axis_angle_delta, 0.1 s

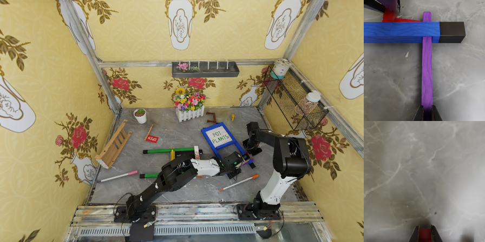R 334 -364 21, 13 -20 -97, -93 -37 -5, 13. L 234 -254 20, 31 -63 -72, -92 -38 -6, 11. Camera -140 64 889, 65 0 -76, -1 -100 -1

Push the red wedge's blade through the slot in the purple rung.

right position: -0.1 -0.1 0.0; rotation: 0.20 -0.17 -0.97 0.1; gripper: 0.0
left position: 0.0 0.0 0.0; rotation: -0.34 0.75 0.57 0.1; gripper: 0.0
